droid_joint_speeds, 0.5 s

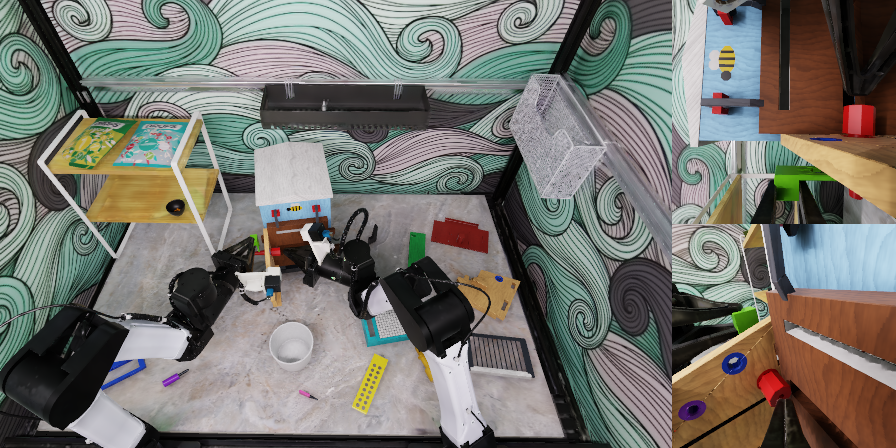R joints 31 126 60 65 -38 8, 410 54 151, 38 93 0, 92 -37 -13, 0. L joints -23 93 28 64 -4 90, 397 134 199, 93 -36 0, 0 0 -100, 15. Camera -124 -68 885, 65 1 -76, 1 -100 0

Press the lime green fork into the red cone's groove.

[0.03, 0.01, 0.02, -0.01, 0.03, 0.00, 1.00, 0.00, 0.00, 0.00, 0.00, 0.00, 0.00, 1.00]
